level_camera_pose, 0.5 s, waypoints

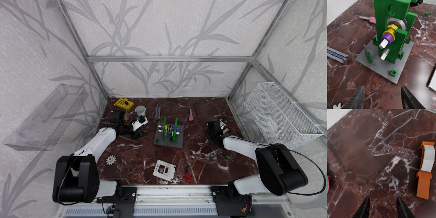R 348 732 417, 30 68 67, 76 25 -60, 40. L -111 647 366, 77 57 30, 35 1 -94, 54. Camera 800, 0 77 64, 100 0 0
R587683354530568567576525440040 L472662341577557530535501406054

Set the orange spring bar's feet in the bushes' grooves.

R597688345559570541558499418039 L473662341577556529536499407055
